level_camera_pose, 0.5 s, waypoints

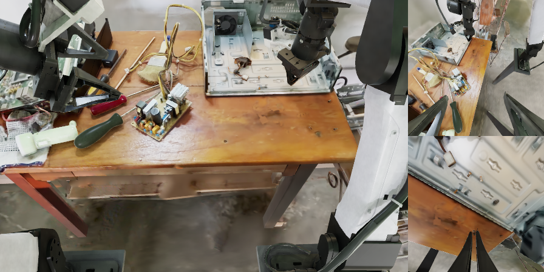R 224 481 514, -1 100 8, 79 -4 61, 5. L -141 296 326, 77 58 27, 34 -2 -94, 91. Camera 548, 2 81 58, 100 -2 0
R556620379499600508579496561005 L465574331577558527534498406091

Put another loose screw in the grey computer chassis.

R557622393499598520590492542000 L465574331577558527534498406092
